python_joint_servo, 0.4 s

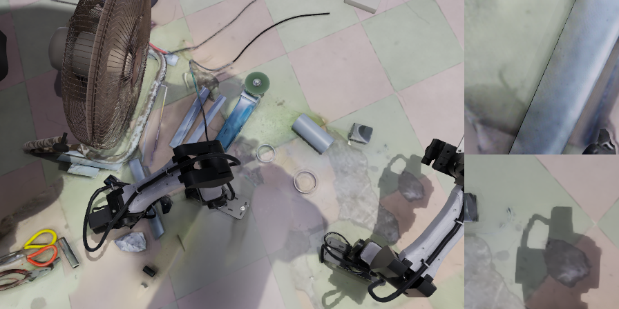R joints -13 77 99 -84 -7 -12, 279 -272 320, 50 1 -87, 2 -100 0, 92. L joints 135 84 51 -60 17 63, -121 419 70, 23 17 -96, 93 -32 17, 83. Camera -189 85 1258, 26 12 -96, 42 -91 0
right.servo_j([-0.229, 1.351, 1.735, -1.457, -0.117, -0.207])
right.gripper.move(0.092)
left.servo_j([2.357, 1.469, 0.888, -1.046, 0.300, 1.103])
left.gripper.move(0.083)

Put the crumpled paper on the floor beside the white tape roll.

left.servo_j([2.479, 1.597, 1.046, -1.050, 0.064, 0.559])
left.gripper.move(0.084)
